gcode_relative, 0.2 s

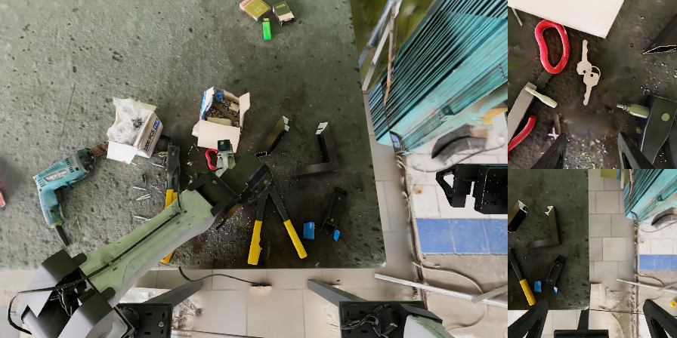R 276 -360 309, 46 0 -89, -1 -100 0, 95. L 324 59 61, 35 2 -94, 9 -100 2, 51. Camera 157 3 751, 29 0 -96, -1 -100 0

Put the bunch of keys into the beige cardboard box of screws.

T2 G91 G1 X14.4 Y1.7 Z0.6 A0.1 B0.2 C0.9 S45.4
